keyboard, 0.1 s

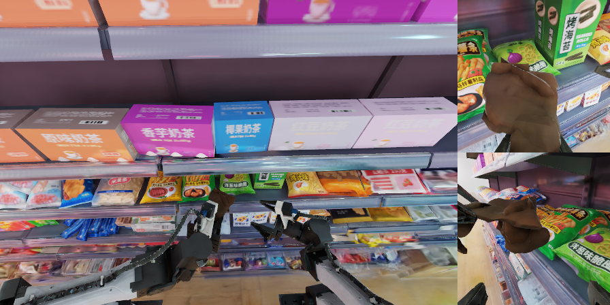R 103 613 292, -90 -4 44, 44 2 90, 86. L -42 575 260, 37 35 86, 92 0 -40, 35. Camera 731, 0 73 69, 100 0 0

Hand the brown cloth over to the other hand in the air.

R> f1 x1 L> x5
